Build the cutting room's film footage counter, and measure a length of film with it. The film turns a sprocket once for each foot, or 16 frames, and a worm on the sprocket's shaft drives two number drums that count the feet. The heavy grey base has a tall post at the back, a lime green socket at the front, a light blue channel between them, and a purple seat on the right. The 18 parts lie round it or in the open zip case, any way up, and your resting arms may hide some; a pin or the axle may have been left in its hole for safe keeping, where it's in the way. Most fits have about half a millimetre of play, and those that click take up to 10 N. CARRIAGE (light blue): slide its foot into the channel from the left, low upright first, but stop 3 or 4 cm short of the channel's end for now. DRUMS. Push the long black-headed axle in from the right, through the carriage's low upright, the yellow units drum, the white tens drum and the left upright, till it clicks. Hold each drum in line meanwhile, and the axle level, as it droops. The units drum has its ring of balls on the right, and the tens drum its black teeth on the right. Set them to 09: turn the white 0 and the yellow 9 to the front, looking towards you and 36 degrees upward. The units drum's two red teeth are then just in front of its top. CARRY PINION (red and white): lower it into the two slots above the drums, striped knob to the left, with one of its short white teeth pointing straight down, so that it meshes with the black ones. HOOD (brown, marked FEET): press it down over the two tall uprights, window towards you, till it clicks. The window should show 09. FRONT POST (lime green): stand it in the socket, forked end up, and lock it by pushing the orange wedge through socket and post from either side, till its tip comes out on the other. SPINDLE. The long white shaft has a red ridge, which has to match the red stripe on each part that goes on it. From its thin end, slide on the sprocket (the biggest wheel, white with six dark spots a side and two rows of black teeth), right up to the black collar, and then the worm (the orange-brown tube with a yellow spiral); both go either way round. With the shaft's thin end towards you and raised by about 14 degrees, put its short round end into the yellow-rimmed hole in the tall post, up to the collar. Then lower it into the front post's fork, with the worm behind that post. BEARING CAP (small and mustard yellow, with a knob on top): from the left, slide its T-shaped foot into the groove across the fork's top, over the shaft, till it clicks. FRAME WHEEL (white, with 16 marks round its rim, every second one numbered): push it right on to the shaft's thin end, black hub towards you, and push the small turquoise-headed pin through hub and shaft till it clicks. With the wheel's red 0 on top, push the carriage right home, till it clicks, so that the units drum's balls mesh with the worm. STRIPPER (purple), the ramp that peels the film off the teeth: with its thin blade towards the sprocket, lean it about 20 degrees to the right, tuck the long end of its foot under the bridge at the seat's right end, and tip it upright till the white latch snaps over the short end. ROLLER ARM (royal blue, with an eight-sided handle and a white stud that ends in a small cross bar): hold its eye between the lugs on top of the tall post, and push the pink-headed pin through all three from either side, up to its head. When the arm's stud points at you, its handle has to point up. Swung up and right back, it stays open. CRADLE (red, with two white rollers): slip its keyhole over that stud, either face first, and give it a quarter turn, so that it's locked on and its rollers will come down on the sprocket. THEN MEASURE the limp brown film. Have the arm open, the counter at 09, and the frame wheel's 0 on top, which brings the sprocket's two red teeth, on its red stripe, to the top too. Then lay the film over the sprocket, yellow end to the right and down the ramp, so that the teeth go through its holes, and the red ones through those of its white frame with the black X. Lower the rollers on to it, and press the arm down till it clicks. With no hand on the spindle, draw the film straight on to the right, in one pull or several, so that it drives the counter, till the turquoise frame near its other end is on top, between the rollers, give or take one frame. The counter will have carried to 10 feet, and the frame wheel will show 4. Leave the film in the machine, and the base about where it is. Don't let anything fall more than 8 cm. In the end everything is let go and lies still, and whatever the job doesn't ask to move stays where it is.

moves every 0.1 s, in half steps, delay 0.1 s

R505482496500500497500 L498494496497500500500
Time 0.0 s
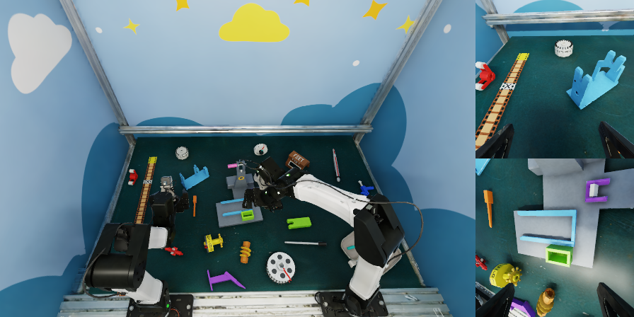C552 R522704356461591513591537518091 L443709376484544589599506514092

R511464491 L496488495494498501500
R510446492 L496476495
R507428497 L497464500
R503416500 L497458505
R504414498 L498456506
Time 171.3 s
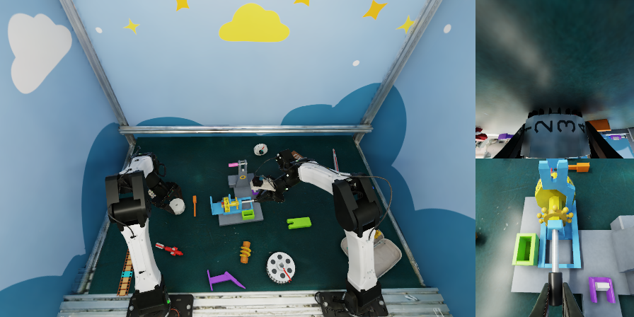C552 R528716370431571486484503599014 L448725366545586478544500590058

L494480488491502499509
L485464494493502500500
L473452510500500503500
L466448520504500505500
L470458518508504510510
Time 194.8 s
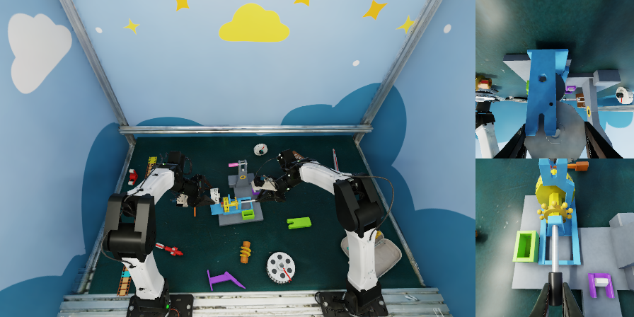C552 R529716370431571487484503599014 L485703367571570508488501599057

L501490498
L500490500
L500494500
hold
hold
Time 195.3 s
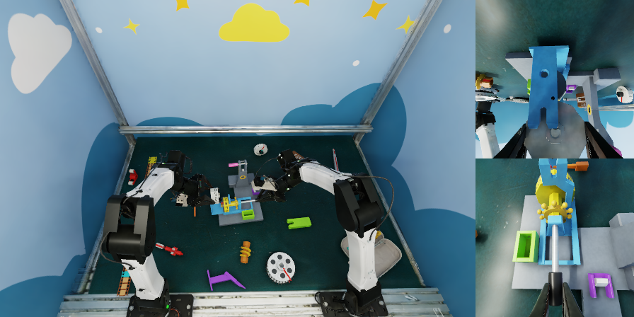C552 R529716370431571487484503599014 L485702367571570509488500599057

hold
L496502502502498497490
L492506501
L493510500
L494518498
L493522495
L493526495
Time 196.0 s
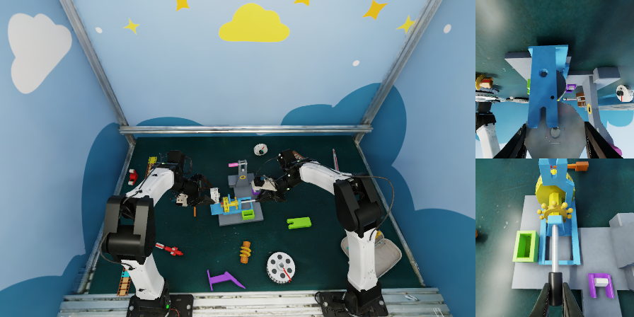C552 R529716370431571487484503599014 L485702367571570509488499599057

L493526495
L495528497
L496528495
L496530495
L496530495
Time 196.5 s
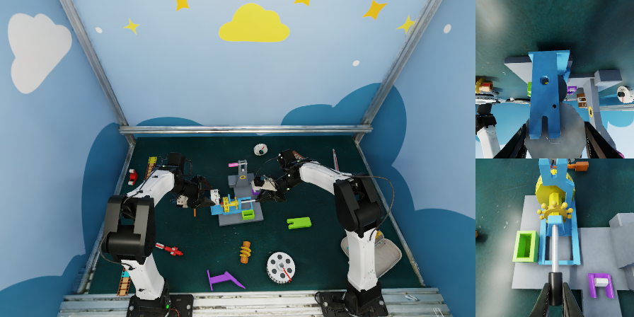C552 R529716370431571487484503599014 L485704366571570510489498599057

L496532495498498496490
L497534493
L496534495
L498532496
L498532496
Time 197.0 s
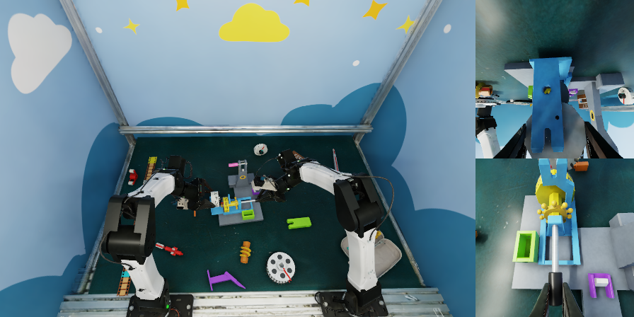C552 R529716370431571487484503599014 L485707366572569510489497599057

L496536495
L497538493494498498490
L499540492492498497490
L498542489491498499490
L498540489491498499490
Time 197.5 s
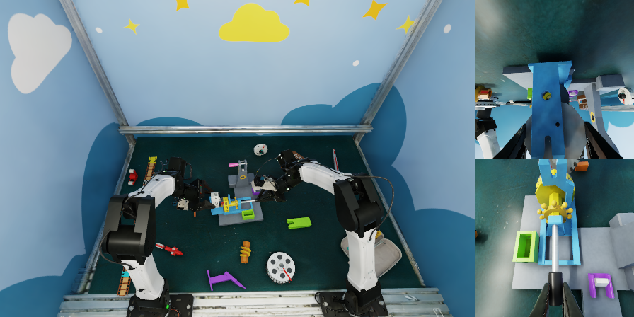C552 R529716370431571487484503599014 L486708366572569511489495599057

L497536490490498498490
L497534490490498498490
L497534490490498498490
L497532490490498498490
L497532490490498498490
L499528492491498499490
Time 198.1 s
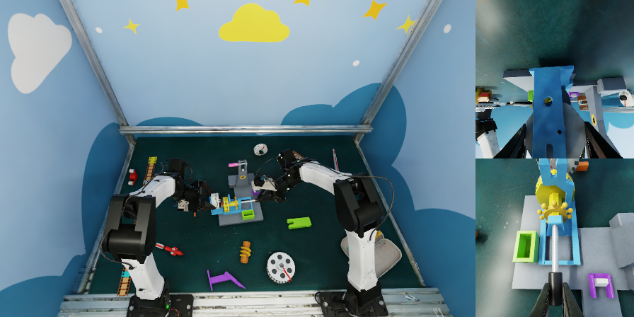C552 R529716370430571487484503599014 L486711365572569510489498599057

L498516496
L497504500
hold
L499502502
L500506503
L500510503
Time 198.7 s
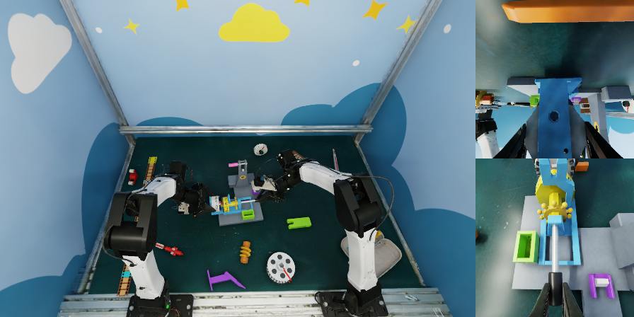C552 R529716370430571487484503599014 L486713364572569509488500599057

L500512503
L500512500
L501512498
L502514497
L503514495
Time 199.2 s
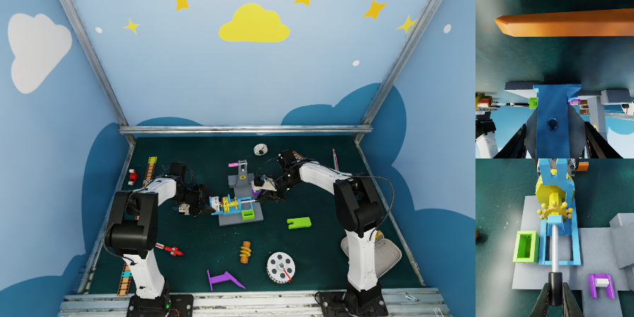C552 R529716370430571487484503599014 L485715364573568509488500599057

L502510497
L502506497
L501504498
L502504497
L502504497
L502504497
L502504497
L502502497
L502502497
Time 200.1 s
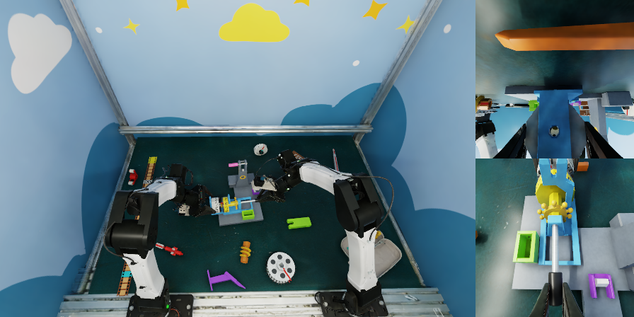C552 R529716370430571487484503599014 L485716364573568510487499599057

hold
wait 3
L498502499499500504490
L498502499
L500500500
hold
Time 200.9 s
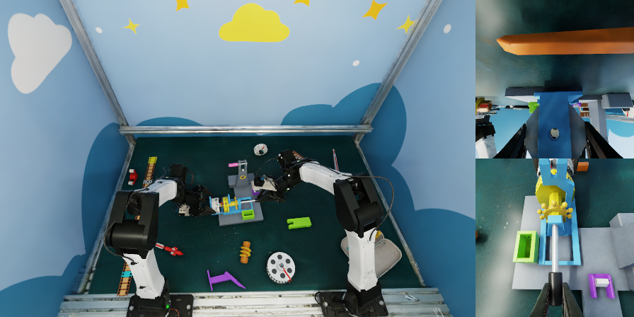C552 R529716370430571487484503599014 L485717364571569510488499599057

hold
hold
hold
hold
hold
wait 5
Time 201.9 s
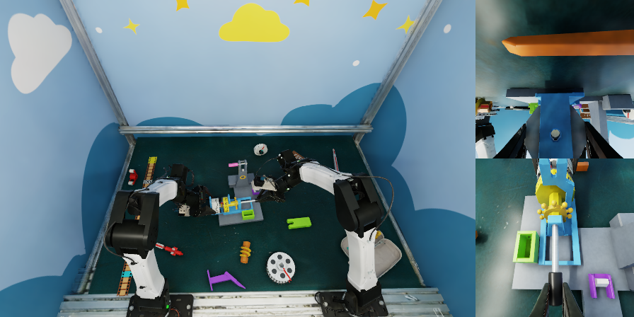C552 R529716370430571487484503599014 L485717364571570509488500599057

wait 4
R493500500
R486500500499500502490
R481500499
R478498499499500504490
R476500500
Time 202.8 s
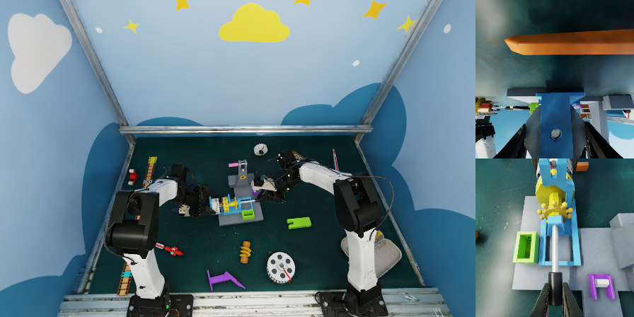C552 R529716370430571487485503599014 L485717364571570509488500599057

R473500500
R471500499
R471498499
R476498500
R476498500
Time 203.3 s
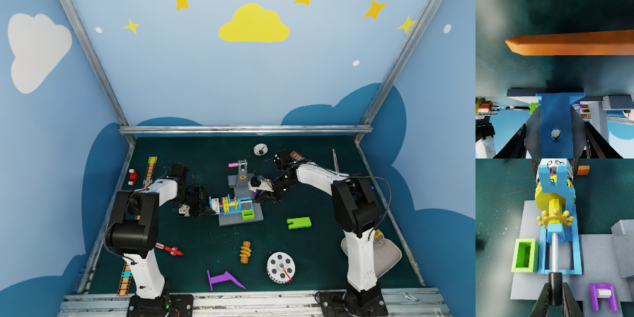C552 R526716369430570487484503599014 L485717364571570509488500599057

R475498497
R477498498
R481498499
R486498500
R488498499
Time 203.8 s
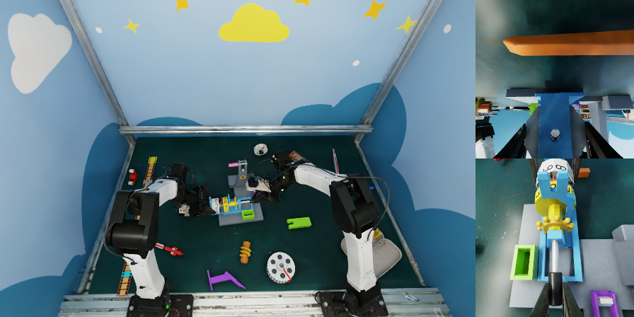C552 R524716369430570487485503599014 L485717364570570509487500599057

R490498500
R490498500
R490498500
R492498501
R494498501
R496498502
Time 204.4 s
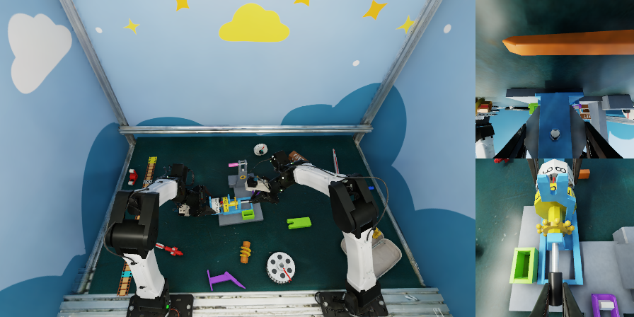C552 R523716369430570487485504599014 L485717364571570509487500599057

hold
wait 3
R498496506508498503490
R495496511514498505490
R496496509518498505490
R499496509521500505490
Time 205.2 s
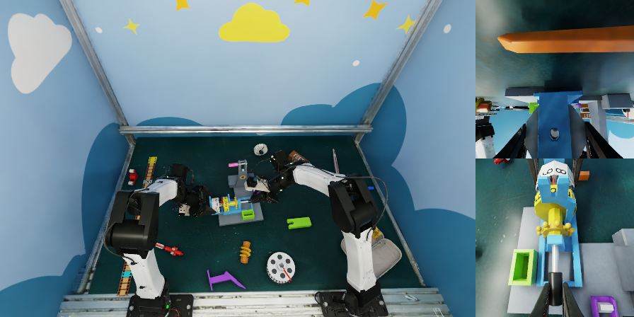C552 R522716369429569487484502599014 L486717364571570509488500599057

R500494510524500504490
R502494511526500501490
R503494510526500501490
R503492510527500500490
R504494505526500498490 L498504499
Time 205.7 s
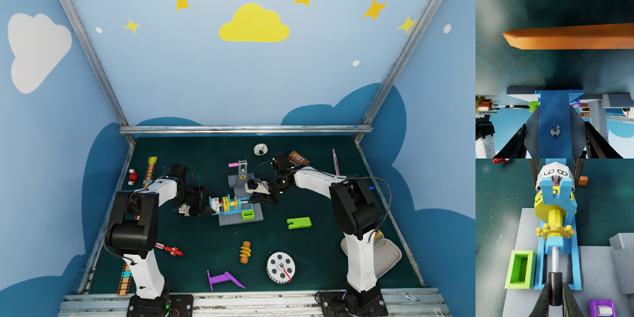C552 R522717369426567491484495599014 L485716364571569509487500599057

R506496502524500497490 L498504499
R506496502520500497490 L498504499
R506496502515500496490 L498504499
R506496502512500496490 L498504499
R506496502512500496490 L498504499
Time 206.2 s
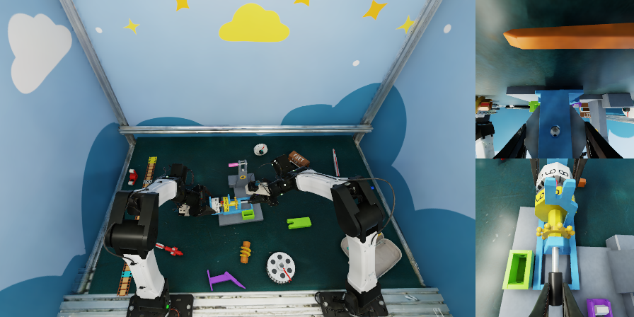C552 R522717369426567495484490598014 L485716364571569509487500599057

R506496502512500496490 L498504499
R506496502511500495490 L498504499
R506496502511500495490
R507496500506500495490
R507496500
R507498500
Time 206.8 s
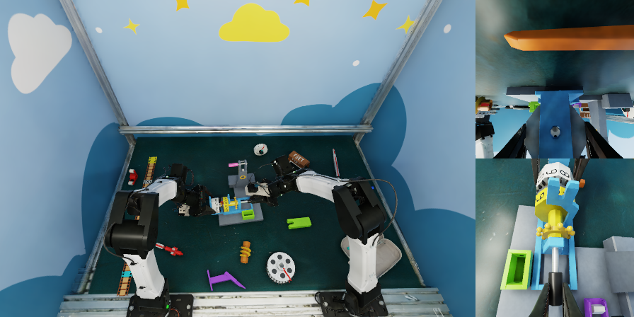C552 R522716369426568498483485597014 L485716364571570509487500599057

R507498500
R506498499
R505500496
R504498498
R505500496
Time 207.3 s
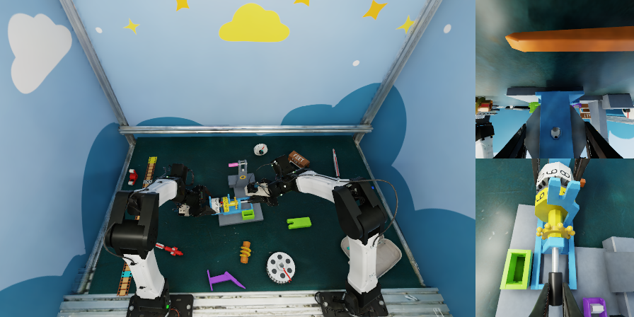C552 R522716369427568498483484597014 L485716364571570509487500599057

R502500497
R502500497
hold
hold
hold
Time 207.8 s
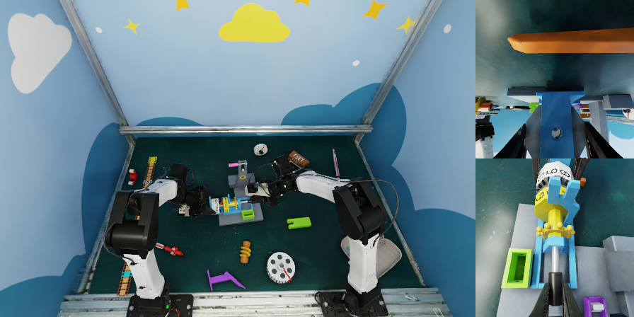C552 R522716369428569498483485597014 L485717364571570509487500599057

L502500501501500498516
L502500501501500498516
L502500501501500498515
hold
L501502496
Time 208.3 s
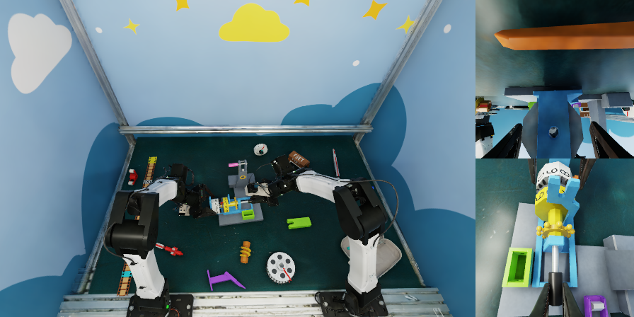C552 R522716369428569498483485597014 L486716364571569510488499599072

L499502494
L499502494
L498502496
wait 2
L493492495
L487484494497500500500
L483478493
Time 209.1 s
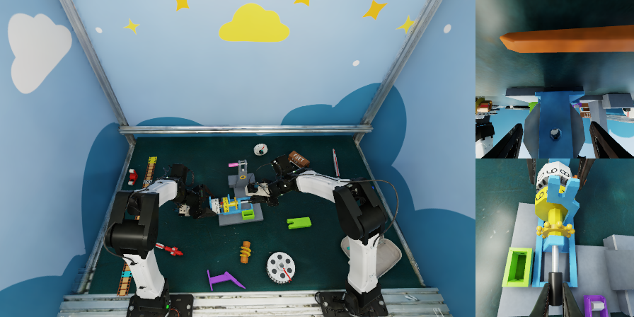C552 R522716369428569498483485597014 L486717363571570509488500599072

L479470495496498502500
L482458502
L488448506503496502500
L496440512508498503500
L501438513509498501500
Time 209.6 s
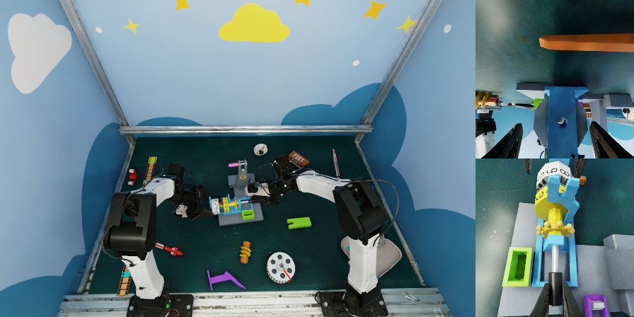C552 R522716369428569498483485597014 L484713362571570507487503599072

L501450513508498503500
L500466510
L498478506
L498482506
L497482508
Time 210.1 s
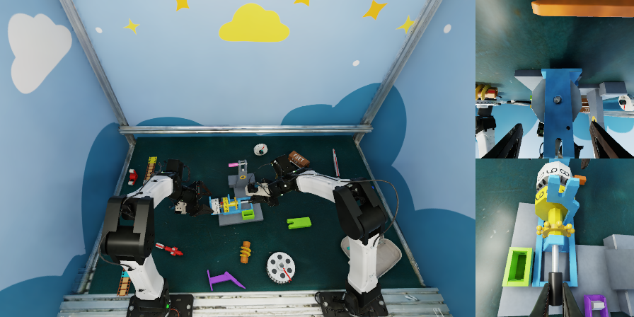C552 R522716369428569498483485597014 L484709363571570509487501599072

L497482508
L497482508
L498488506
L499494502
L500502500
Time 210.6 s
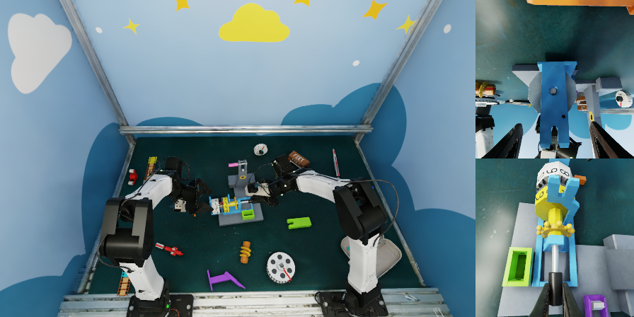C552 R522716369428569498483485597014 L483706364570570511486499599072

hold
hold
L500502500500502500460
L500500500500502500460
L500500500500502500460
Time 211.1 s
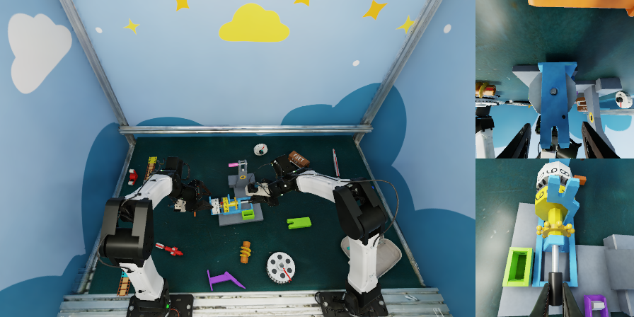C552 R522716369428569498483485597014 L483706364570571510485500599033

L502502501501502498467
L500502500501500498473
L500502500501500498473
L500502500501500498473
hold
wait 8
